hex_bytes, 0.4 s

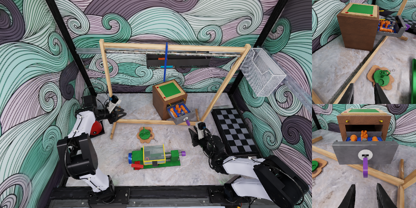R 214 745 442, -39 20 90, 92 -2 40, 29. L -191 677 513, 77 45 46, 54 -5 -84, 30. Camera 888, 0 76 65, 100 0 0

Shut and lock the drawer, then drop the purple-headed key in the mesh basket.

7FA80B7FD7FD81F80AAFB800800800800800800AE9
